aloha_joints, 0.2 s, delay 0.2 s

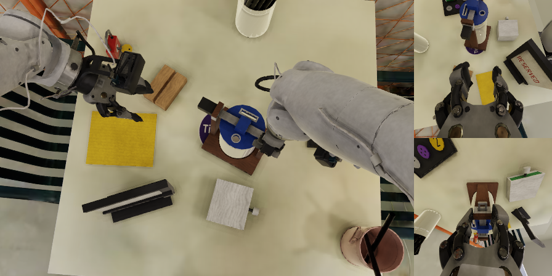R joints 49 -89 -73 -99 -143 17 -31, 399 -145 157, -1 1 -100, -91 42 1, 39. L joints -30 -66 71 -75 35 -42 46, 443 131 202, -14 -73 -67, -98 20 -1, 47. Camera 215 -20 915, 23 2 -97, 7 -100 0
[-0.529, -1.157, 1.234, -1.306, 0.607, -0.741, 0.807, 0.39, 0.847, -1.548, -1.270, -1.732, -2.503, 0.294, -0.533, 0.33]

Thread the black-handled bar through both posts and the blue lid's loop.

[-0.626, -1.084, 1.305, -1.352, 0.698, -0.768, 0.821, 0.39, 0.863, -1.553, -1.248, -1.779, -2.311, 0.137, -0.572, 0.00]
